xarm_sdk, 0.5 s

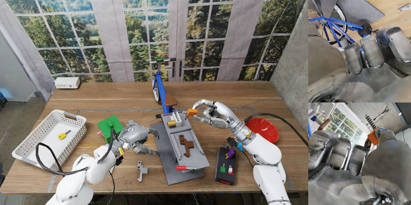R 509 -86 317, -13 99 -3, -98 -13 -13, 12, tips -33 -155 235, -33 -176 236, -11 -149 138, 9 -149 135, 27 -154 126. L 452 54 174, 10 -51 -86, 99 3 10, 52, tips -58 136 235, -57 198 234, -27 152 133, -6 155 129, 17 164 122. Camera 30 38 850, 70 4 -71, 5 -100 0
right.set_servo_cartesian([509.3, -85.7, 316.6, -104.1, 82.0, -6.7])
right.set_gripper_position(110)
right.move_thumb(-32.9, -154.6, 234.6)
right.move_index(-33.1, -176.4, 236.2)
right.move_middle(-11.0, -148.9, 138.4)
right.move_ring(8.6, -149.5, 135.0)
right.move_little(27.4, -154.2, 125.9)
left.set_servo_cartesian([451.7, 54.1, 174.4, 173.6, 30.6, 88.6])
left.set_gripper_position(468)
left.move_thumb(-58.4, 136.5, 234.6)
left.move_index(-57.5, 198.2, 234.4)
left.move_middle(-26.6, 152.0, 133.3)
left.move_ring(-5.8, 155.5, 129.0)
left.move_little(16.8, 163.8, 122.0)

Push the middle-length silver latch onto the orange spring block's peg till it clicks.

right.set_servo_cartesian([509.3, -85.7, 316.5, -104.0, 82.0, -6.7])
right.set_gripper_position(0)
right.move_thumb(-33.0, -154.5, 234.7)
right.move_index(-33.0, -176.3, 236.2)
left.set_servo_cartesian([447.1, 137.9, 51.2, 179.1, 30.2, 91.0])
left.set_gripper_position(497)
left.move_index(-57.1, 197.3, 234.4)
